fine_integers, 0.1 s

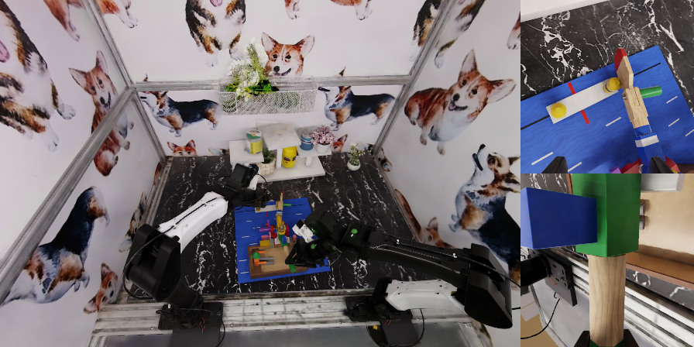R 119 -23 132, -5 68 -73, -1 -74 -68, 17. L 348 68 171, 47 -46 -76, -35 -88 32, 55. Camera -145 74 863, 66 -1 -75, -3 -100 -2
11900,-2328,13151,-23958,-121,587,1683,34755,6799,17120,25826,-3463,7796,5479

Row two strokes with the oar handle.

11948,-733,13133,-23738,888,190,1400,34770,6792,17140,25824,-3464,7798,5425
